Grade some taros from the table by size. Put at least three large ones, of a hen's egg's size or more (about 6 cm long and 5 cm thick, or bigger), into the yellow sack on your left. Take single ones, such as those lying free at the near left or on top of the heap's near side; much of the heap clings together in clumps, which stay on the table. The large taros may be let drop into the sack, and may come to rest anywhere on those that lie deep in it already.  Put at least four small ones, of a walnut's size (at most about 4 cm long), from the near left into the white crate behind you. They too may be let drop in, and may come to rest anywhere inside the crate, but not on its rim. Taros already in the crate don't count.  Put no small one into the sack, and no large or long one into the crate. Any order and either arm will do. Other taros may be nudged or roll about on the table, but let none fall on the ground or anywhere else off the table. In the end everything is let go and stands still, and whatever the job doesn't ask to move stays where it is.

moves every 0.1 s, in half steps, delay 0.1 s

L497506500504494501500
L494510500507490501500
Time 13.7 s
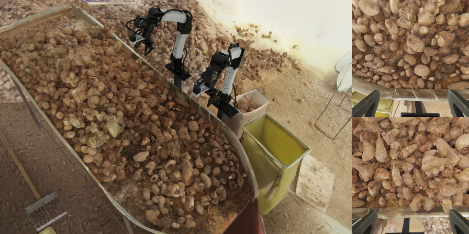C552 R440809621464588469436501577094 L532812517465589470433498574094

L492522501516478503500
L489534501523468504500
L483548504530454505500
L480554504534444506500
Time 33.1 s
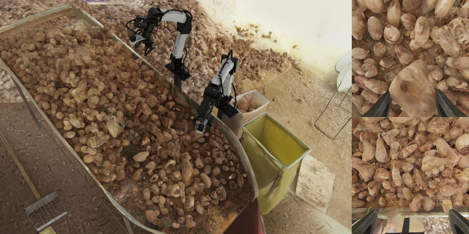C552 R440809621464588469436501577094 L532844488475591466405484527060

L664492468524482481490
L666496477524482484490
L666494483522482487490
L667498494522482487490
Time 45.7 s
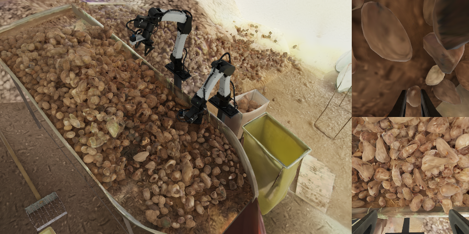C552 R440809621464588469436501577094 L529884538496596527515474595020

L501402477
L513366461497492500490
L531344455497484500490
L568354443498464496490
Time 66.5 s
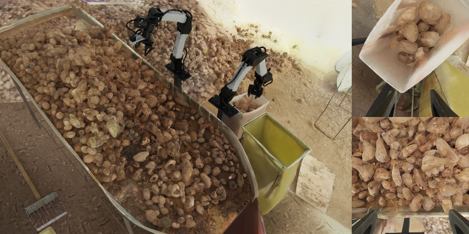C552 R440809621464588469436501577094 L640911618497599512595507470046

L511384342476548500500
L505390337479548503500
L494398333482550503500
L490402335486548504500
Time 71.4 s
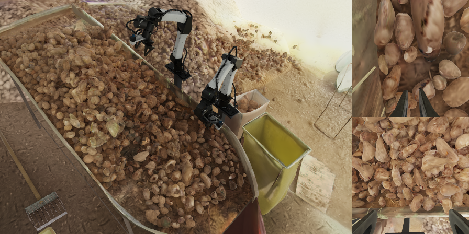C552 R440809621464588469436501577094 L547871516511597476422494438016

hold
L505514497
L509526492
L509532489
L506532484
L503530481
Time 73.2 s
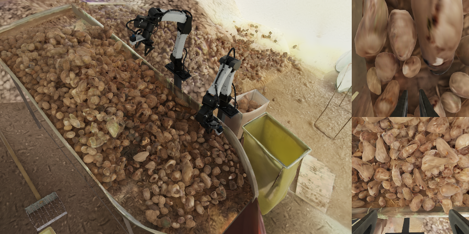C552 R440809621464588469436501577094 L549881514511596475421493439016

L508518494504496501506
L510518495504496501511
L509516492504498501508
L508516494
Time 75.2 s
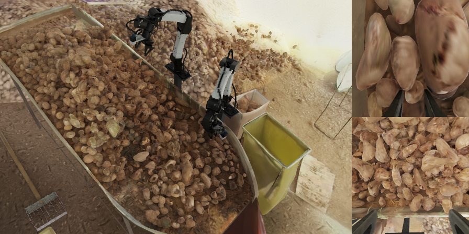C552 R440809621464588469436501577094 L555884508511596476422493438029

hold
hold
L499500502500500500471
L499500502500500500471
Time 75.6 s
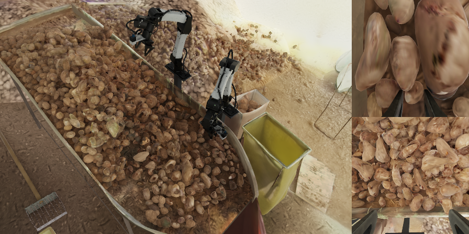C552 R440809621464588469436501577094 L554884508511597476422493438026

L500498500500500500478
L500498500500500500478
L500498500500500500478
hold
L497484503
L495468503
L492436506
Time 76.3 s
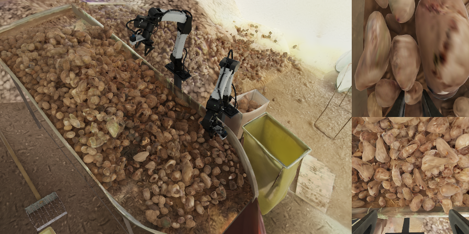C552 R440809621464588469436501577094 L554884509511597477422494438023

L489408506
L494370516496496502490
L499346526
L535342530503488500490
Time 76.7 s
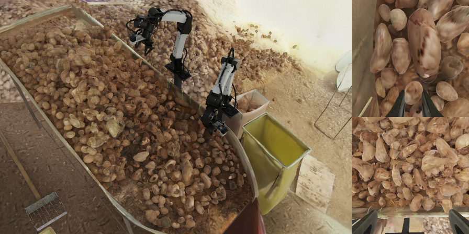C552 R440809621464588469436501577094 L553870507510597476422492438022

L569348534508480499490
L617386533515470498490
L649416530517464499490
L663456539518466500490
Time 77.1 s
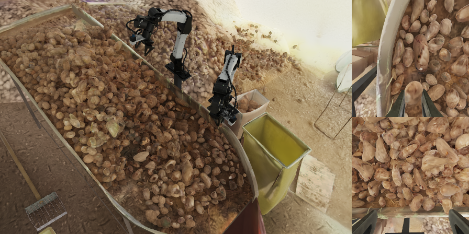C552 R440809621464588469436501577094 L563847506511597477432490428022

L660476542517468505490
L651494552513472506490
L644500554508474507490
L636514563505476507490
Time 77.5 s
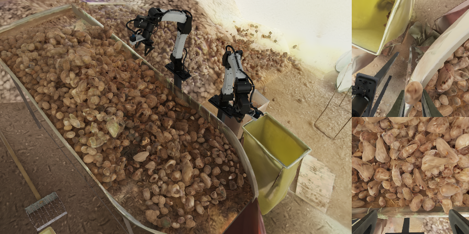C552 R440809621464588469436501577094 L593845511513599489454497411022

L628528572503476508490
L618546584505476510490
L611556586502476510490
L604564588499478507490
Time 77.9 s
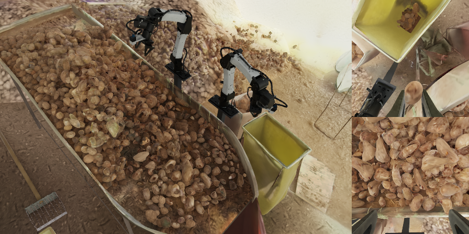C552 R440809621464588469436501577094 L616849525510599497476500403022

L600572592499478507490
L589578599499478504490
L584580605497478503490
L573580611496480502490
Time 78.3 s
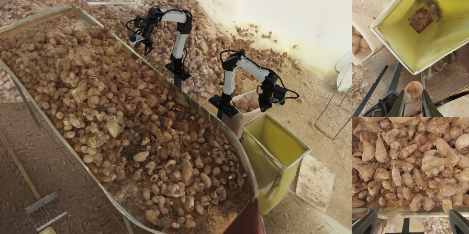C552 R440809621464588469436501577094 L632859544504600501497501400022

L567582617497480500490
L555582622496480499490
L544582626497480497490
L530584630497482497490
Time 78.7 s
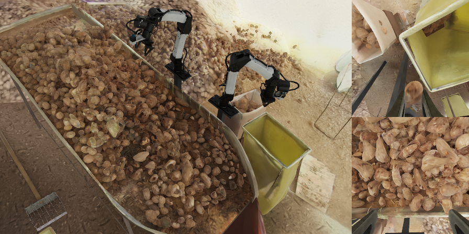C552 R440809621464588469436501577094 L641872566499600501517501401022

L522584633498482496490
L510590631500482497490
L503592630501482496490
L493600624505484497490
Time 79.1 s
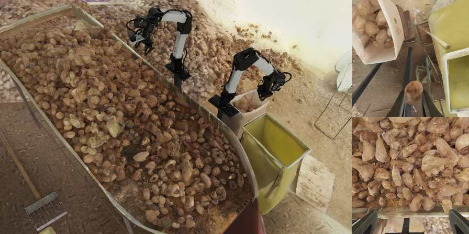C552 R440809621464588469436501577094 L643885589496600499534501406022

L486606623510484498490
L478616616514484499490
L474622612517484502490
L472622595523486504490
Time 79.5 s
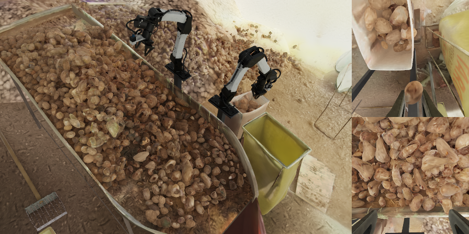C552 R440809621464588469436501577094 L638902608493600499547502412022

L474618581524488505490
L481600561526490504490
L485586551526492504490
L491562540524494500490
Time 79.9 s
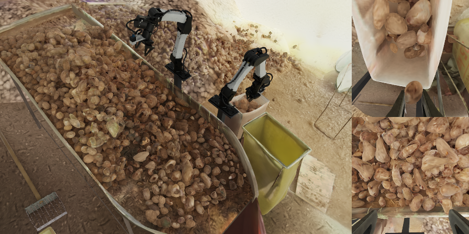C552 R440809621464588469436501577094 L633921618487599505553511416022

L494546532521494500490
L497526524517494499524
L497516516511496499524
L495508512508496499520
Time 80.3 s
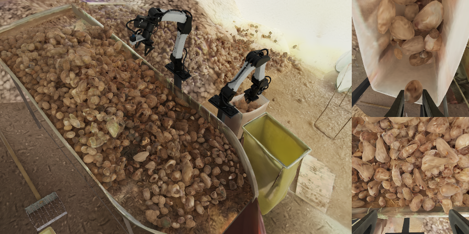C552 R440809621464588469436501577094 L632928622487599511554516417035

L495504509508496499500
L493504508507496501500
L490504505506496502500
L490504505506496502500
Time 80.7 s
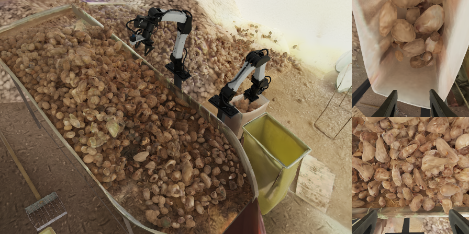C552 R440809621464588469436501577094 L633929622488598513554517418045

L490504502504496501500
L490504499
L490504496
L494502498
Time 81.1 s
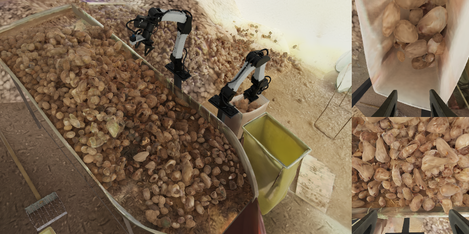C552 R440809621464588469436501577094 L632929623488598515555519419045

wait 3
L502486494496502499500
L506472490494504498500
L515440476488510495500
L526410464484516491500
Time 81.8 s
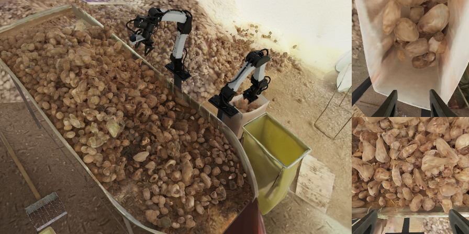C552 R440809621464588469436501577094 L631929623487598514555520419045

L543376442479530487500
L550360419476540485500
L545360382474554490500
L536366359473562495500
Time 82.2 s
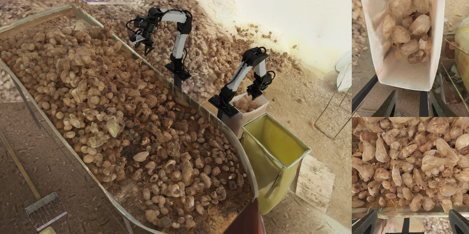C552 R440809621464588469436501577094 L638912618495599512547512413045

L521378343474568499500
L512386338477572502500
L500392333480576501500
L494396333483578501500
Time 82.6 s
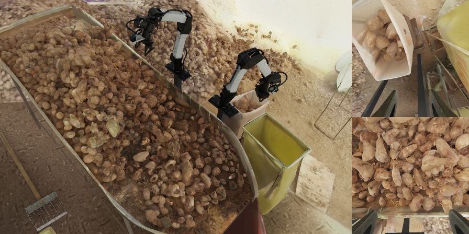C552 R440809621464588469436501577094 L645894597501600505516505401045

L486396334486580501462
L479396336489582498462
L471394339488584495481
L460394343488584495500
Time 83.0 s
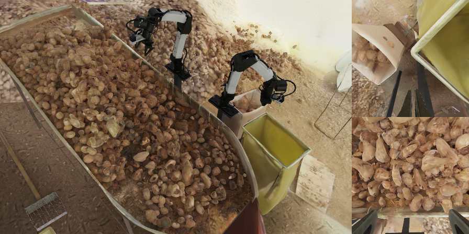C552 R440809621464588469436501577094 L644882571502600501474502403005

L443394349488582495500
L431396354487582494500
L414400364486582495500
L406404373484582497500
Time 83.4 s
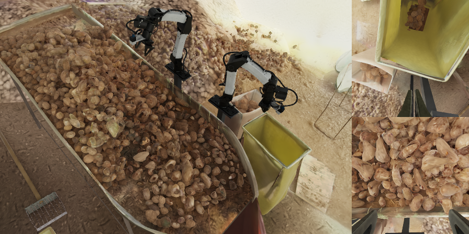C552 R440809621464588469436501577094 L637870547505600497435501424005

L396410382483584498500
L386414390483584498500
L374420401480584499500
L368424408480584499500
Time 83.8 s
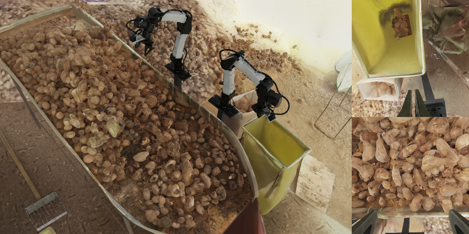C552 R440809621464588469436501577094 L622860528504600491409500458005

L363432423480584501500
L359438430479584503500
L355448445478584504500
L349454453478584507500
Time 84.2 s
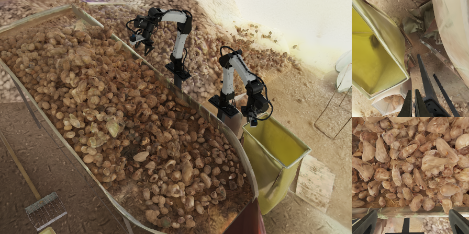C552 R440809621464588469436501577094 L602855516500599486400500500005

L345462468476584509500
L343472479478584510500
L338490494478586513500
L336510505480586514500
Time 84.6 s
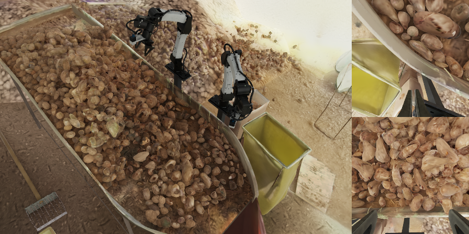C552 R440809621464588469436501577094 L579853511491598483409499542005

L353534507481576515500
L368544502480566517500
L400548493480546517500
L421548484480534517500
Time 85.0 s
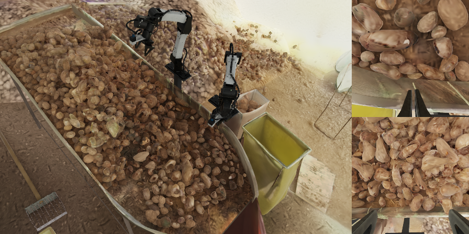C552 R440809621464588469436501577094 L559863515482598488431496572005

L443538480481522515500
L455528479484516512500
L463506478485512514500
L469492481487510512500
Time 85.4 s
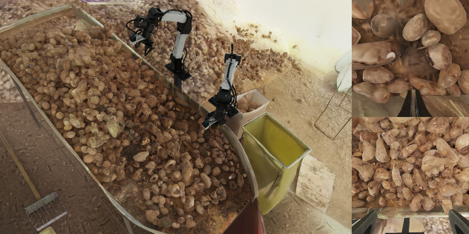C552 R440809621464588469436501577094 L553872515479597486437497578005

L473486485489508512500
L475486492492508512500
L476486495494508510500
L476488497494508510500
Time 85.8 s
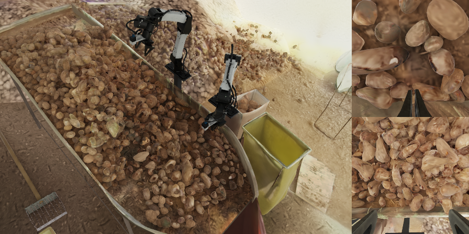C552 R440809621464588469436501577094 L553872513478596484438499578005

L480488499495508509500
L486490498496506507500
L493490499496504505500
L496492499
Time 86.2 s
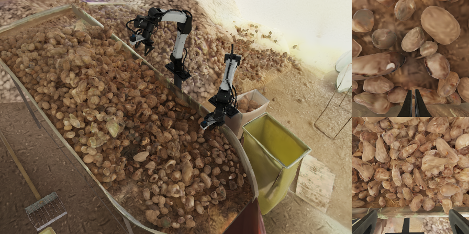C552 R440809621464588469436501577094 L550872513474595484439497580005

L498492499
L498494499
hold
hold
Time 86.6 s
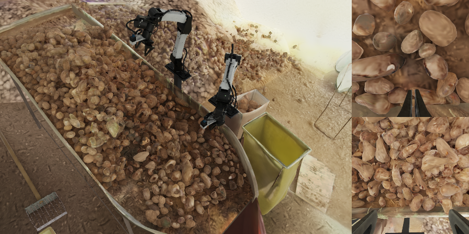C552 R440809621464588469436501577094 L550871513473595482440498580005

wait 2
L495512493
L488526487
L488534487
L492542488
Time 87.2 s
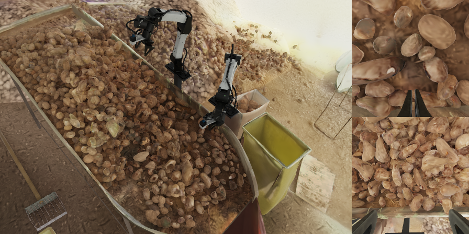C552 R440809621464588469436501577094 L548871512472594481442499581005

L495540490505496497500
L496534489504496498500
L497532492503494497500
L500532494503494497500
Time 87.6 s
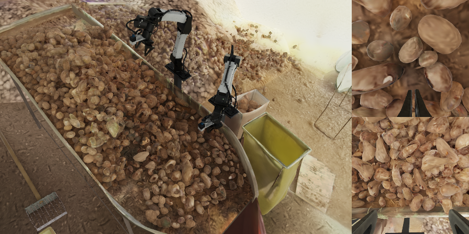C552 R440809621464588469436501577094 L547875510472594482443499582005

L500532494505494497500
L501532493505494497500
L502532494505494497500
L501532496504494495500
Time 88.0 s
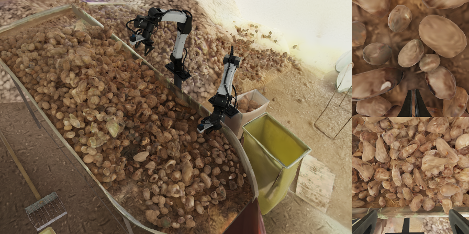C552 R440809621464588469436501577094 L546878510472594482443499582005

L501530498504494495500
L501530498505494497500
L505526497504492495500
L507526498504492495500
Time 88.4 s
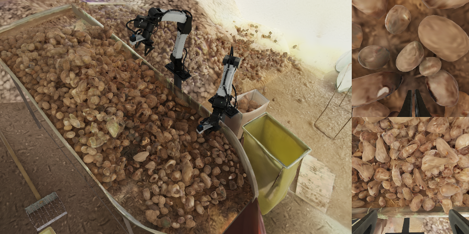C552 R440809621464588469436501577094 L545880509471594481443499582005

L503522503505492497506
L500520506507494495506
L492520515507494495519
L486520519505494494516
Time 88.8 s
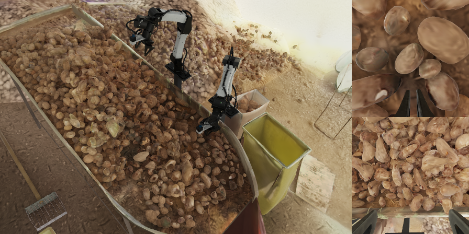C552 R440809621464588469436501577094 L544880509471594481443499582013

L485518524505492494524
L483518528507492495517
L490514523507490495515
L495510517504490495507
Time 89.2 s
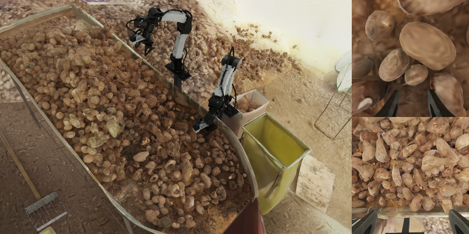C552 R440809621464588469436501577094 L539882513471594482445498583042

L500506506501490496500
L503504497501490496500
L498504487501490496500
L490504481501492496500
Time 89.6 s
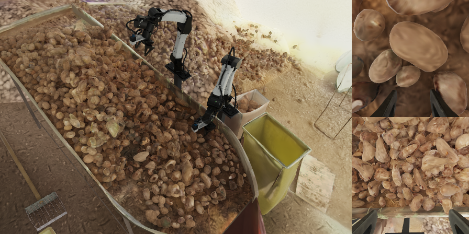C552 R440809621464588469436501577094 L538882514472594483444498583046

L484504473500492497500
L479504466500492497500
L482500466500492497500
L486498467498492499500
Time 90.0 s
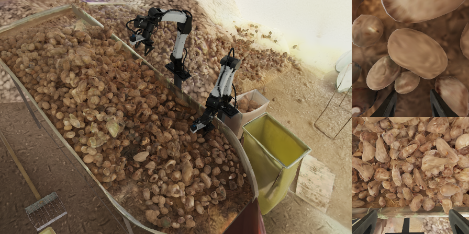C552 R440809621464588469436501577094 L536883513472595484443497582046

L492500472497492497500
L497502479498492496500
L499502480498492496500
L499502480498494496500
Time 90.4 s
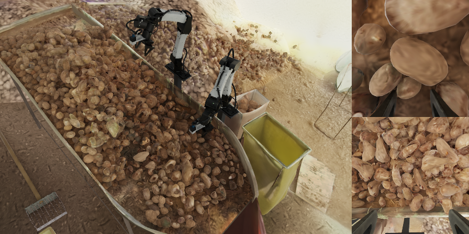C552 R440809621464588469436501577094 L534883512472595484443497582046

L499502480498494496500
L499502480498494496500
L499500483500494497500
L502500489
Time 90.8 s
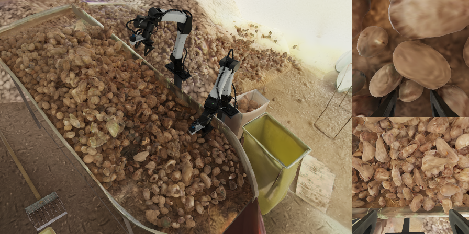C552 R440809621464588469436501577094 L534883511473595483442498582046

L502502494
L504502498
L504502498
L503506500
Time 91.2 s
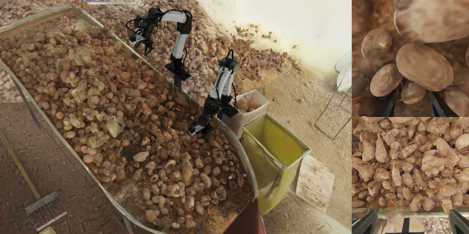C552 R440809621464588469436501577094 L534883510473595483441498581047

L500510500
L500512500
L498516499
L500514497500500500460
L498508499499500502460
L500500500499500502469
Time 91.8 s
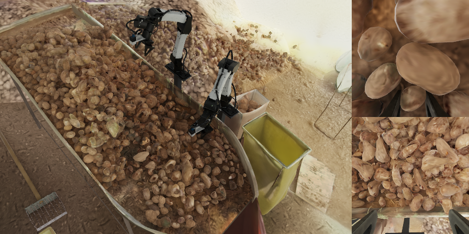C552 R440809621464588469436501577094 L534885509475595483441499580032

L500500503499500502469
L500500503499500502469
L500500506
L500502506
L500502506
L500502506
